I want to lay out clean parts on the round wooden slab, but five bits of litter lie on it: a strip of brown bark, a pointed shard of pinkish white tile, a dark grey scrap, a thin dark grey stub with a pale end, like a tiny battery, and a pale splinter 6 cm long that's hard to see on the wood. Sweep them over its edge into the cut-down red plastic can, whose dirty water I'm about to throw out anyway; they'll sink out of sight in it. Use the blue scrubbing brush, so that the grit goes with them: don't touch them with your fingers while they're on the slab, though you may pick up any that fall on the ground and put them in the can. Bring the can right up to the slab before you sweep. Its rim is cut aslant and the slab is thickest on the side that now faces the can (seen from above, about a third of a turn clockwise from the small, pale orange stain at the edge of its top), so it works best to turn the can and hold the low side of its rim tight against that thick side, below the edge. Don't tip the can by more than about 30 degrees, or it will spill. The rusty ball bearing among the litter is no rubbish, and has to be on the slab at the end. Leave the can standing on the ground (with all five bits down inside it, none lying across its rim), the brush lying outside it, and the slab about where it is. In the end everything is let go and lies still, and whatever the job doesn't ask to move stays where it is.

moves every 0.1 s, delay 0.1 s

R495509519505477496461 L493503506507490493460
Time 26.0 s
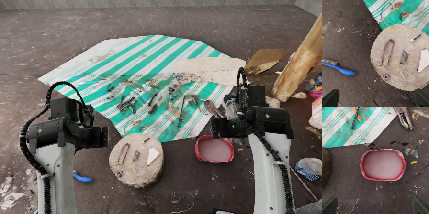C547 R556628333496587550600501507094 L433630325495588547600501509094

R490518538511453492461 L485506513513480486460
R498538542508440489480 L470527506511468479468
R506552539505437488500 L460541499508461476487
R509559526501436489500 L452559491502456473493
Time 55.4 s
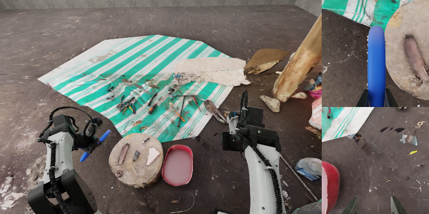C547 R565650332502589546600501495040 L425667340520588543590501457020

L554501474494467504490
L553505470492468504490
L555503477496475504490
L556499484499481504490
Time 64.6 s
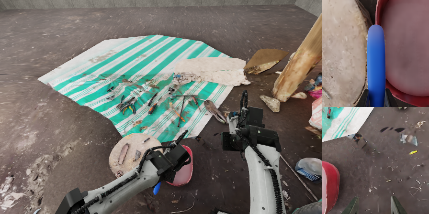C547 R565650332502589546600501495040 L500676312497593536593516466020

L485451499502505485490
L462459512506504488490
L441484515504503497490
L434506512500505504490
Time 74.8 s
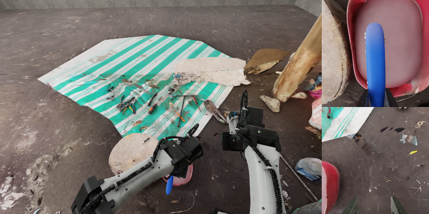C547 R565650332502589546600501495040 L507669316505596528594505466020

L472480551511534489490
L466504549506536496490
L464519547503538499490
L466515545503538498490
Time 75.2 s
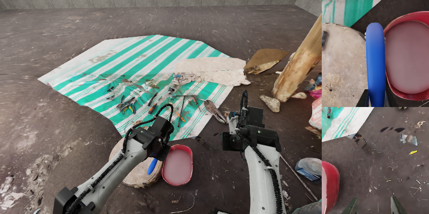C547 R565650332502589546600501495040 L488667332514595529586504448020

L466511546503538496490
L467505547505537494490
L467499551507536493490
L465497550509531494490
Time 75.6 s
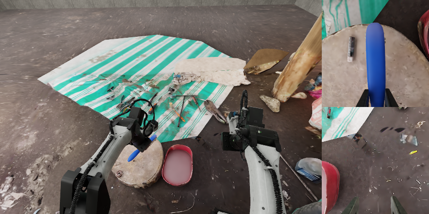C547 R565650332502589546600501495040 L470673347518596523571504430020

L464496548509526496490
L470493541509520497490
L477490536509515498490
L494491523507512497490
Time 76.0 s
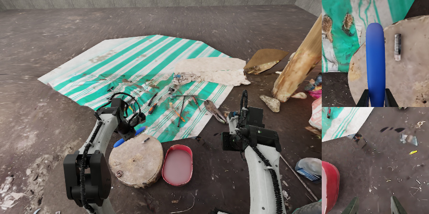C547 R565650332502589546600501495040 L454673360519595526560510421020

L506493514505510496490
L512495508503508495490
L513496507503507494490
L513495508503506494490
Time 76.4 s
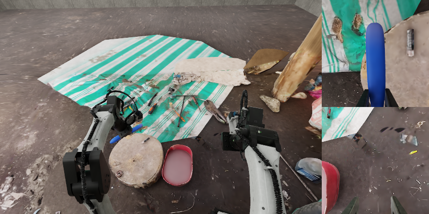C547 R565650332502589546600501495040 L452673362519594527557512419020

L513495508503505494490
L511496508503504494490
L509497505502503496490
L506499503501502497490
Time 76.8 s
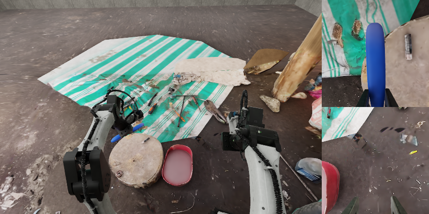C547 R565650332502589546600501495040 L454672363524593528555511417020

L503499502
L501499501
hold
hold
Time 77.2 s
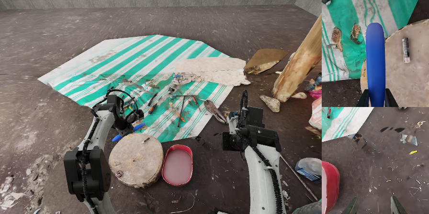C547 R565650332502589546600501495040 L455672363525593528554510417020

hold
L500504512511497507490
L501508524522495513490
L505519513518496512490
L507518503513497509490
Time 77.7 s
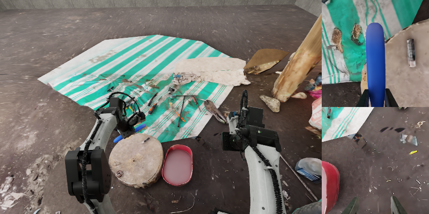C547 R565650332502589546600501495040 L457679363521592532552517416020

L501506502510495506490
L496501500508494505490
L498496495507493505490
L502494489506494505490
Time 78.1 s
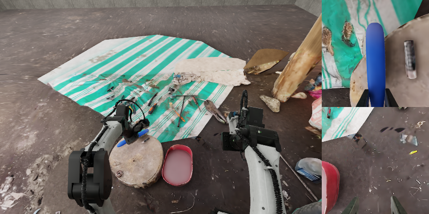C547 R565650332502589546600501495040 L459685362517592534553520417020

L507489485506494504490
L509485485507493503490
L511486480506492503490
L512488476505492503490
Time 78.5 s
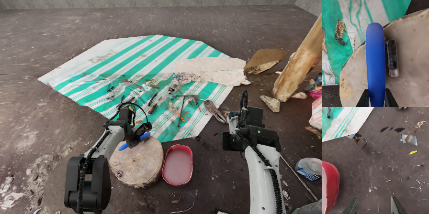C547 R565650332502589546600501495040 L463684356516592535554522418020

L513492468502492503490
L513497461499492503490
L511499459498491503490
L510501459498491503490
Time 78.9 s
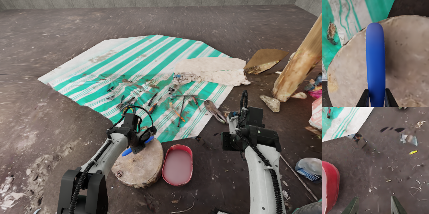C547 R565650332502589546600501495040 L470682346515592535555522419020

L507498460499488504490
L504496459499485505490
L507496452499483506490
L509499444498482506490
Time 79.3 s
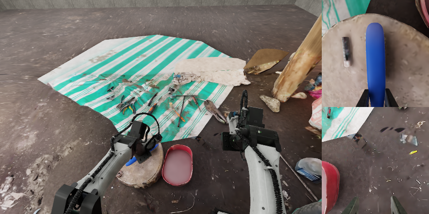C547 R565650332502589546600501495040 L476680334512593534559521422020

L518504426492488505490
L525509413486493503490
L528495415482501498490
L527481423479507494490
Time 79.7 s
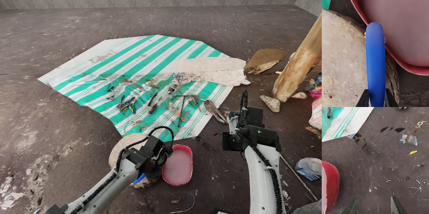C547 R565650332502589546600501495040 L489680311512596526557514419020

L509462472487501489490
L496444519498493484490
L464458543502483487490
L438484543499480493490
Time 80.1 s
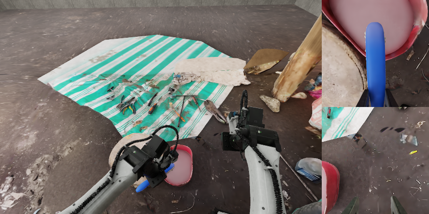C547 R565650332502589546600501495040 L490665313526594521563500422020

L422508532493479498490
L419515528491479500490
L421510530493481499490
L423507532496482498490
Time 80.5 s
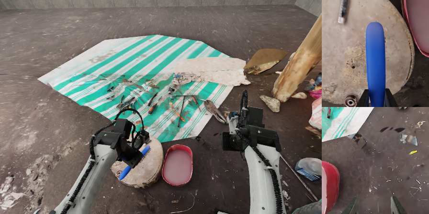C547 R565650332502589546600501495040 L462669325521596519583493445020

L425506532499489497490
L427508530500495496490
L431512525502508494490
L434516519504517493490
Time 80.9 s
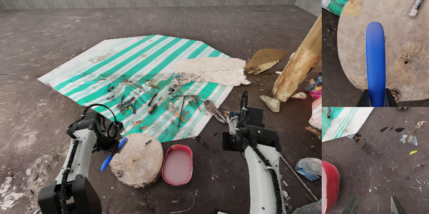C547 R565650332502589546600501495040 L434672338522595521590489458020

L437523510506528491490
L439526504508534489490
L421523522517534500490
L405518540526531511490
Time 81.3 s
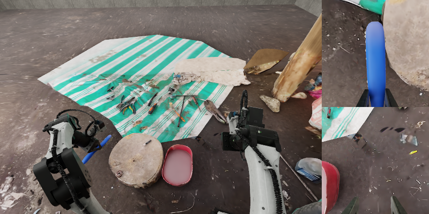C547 R565650332502589546600501495040 L408682345532592522578487438020

L419520538525524514490
L440527529520518513490
L481539506507512503490
L506546492498507496490
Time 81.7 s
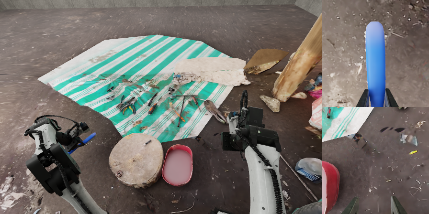C547 R565650332502589546600501495040 L385690354527590535566509425020

L516537486495504493490
L518530483494502492490
L512519489496501494490
L509512493497501496490
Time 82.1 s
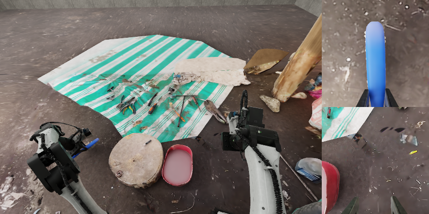C547 R565650332502589546600501495040 L388697351532590530563503423020

L508510495498501496490
L508510495498500497490
L507510494498500496490
L507510494498500497490
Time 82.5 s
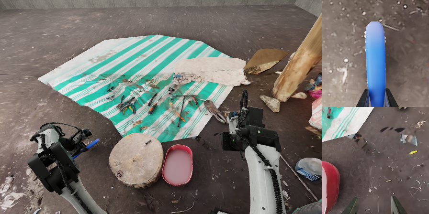C547 R565650332502589546600501495040 L388698351532590530563503423020

L506508495498500497490
L505506497
L502503499
hold
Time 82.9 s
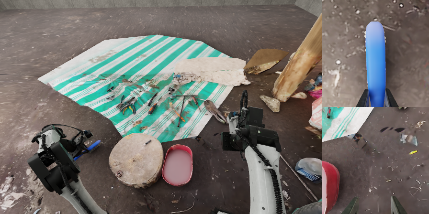C547 R565650332502589546600501495040 L390700350534589529563501423020

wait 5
L516473488494500495490
L531446477489499490490
L525427481491498495490
L513412492497497504490
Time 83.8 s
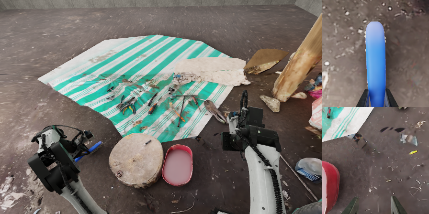C547 R565650332502589546600501495040 L394696346541589522563490423020

L502401514509496516490
L497399529517494523490
L519423527513495520490
L540448522508495515490
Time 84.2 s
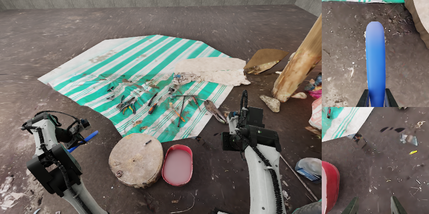C547 R565650332502589546600501495040 L395672354528590534564509424020

L557473515503496510490
L564488511500496508490
L562491511500495508490
L559488513502494509490
